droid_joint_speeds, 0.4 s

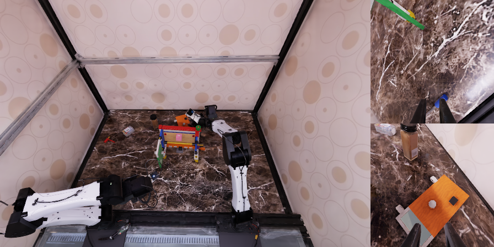R joints 12 131 98 -11 -37 -42, 547 -85 97, 45 71 -55, 89 -43 17, 31. L joints -72 58 44 -61 -28 -8, 136 150 129, 51 -7 -85, -74 -53 -40, 19. Camera -121 -72 885, 64 2 -77, 2 -100 -1

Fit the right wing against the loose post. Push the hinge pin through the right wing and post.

[0.00, 0.01, 0.02, -0.03, -0.01, -0.01, 0.68, 0.03, 0.13, 0.00, -0.21, 0.17, 0.50, 0.80]
